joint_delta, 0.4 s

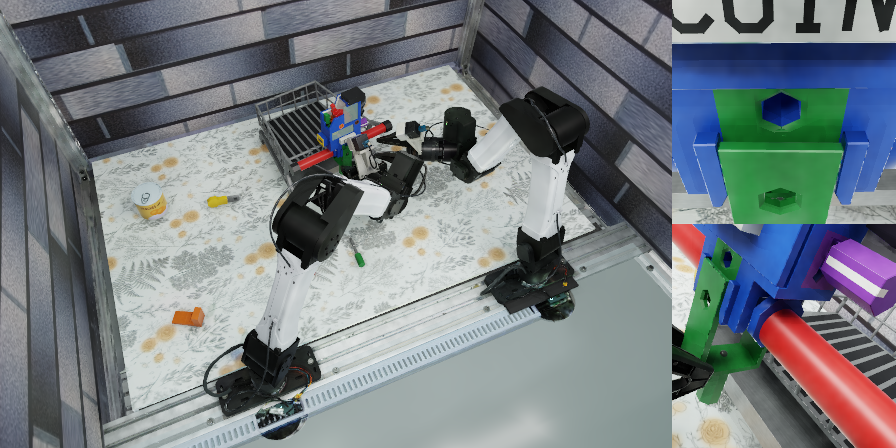R joints 9 106 35 62 -50 -27, 384 -112 125, 51 86 -11, 83 -45 33, 38. L joints -59 118 72 3 -63 -39, 370 -22 107, 94 17 -31, 17 -99 -1, 24. Camera -344 303 955, 55 -22 -81, -38 -92 0

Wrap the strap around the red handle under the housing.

R500500500500500500501 L500494503503492501490
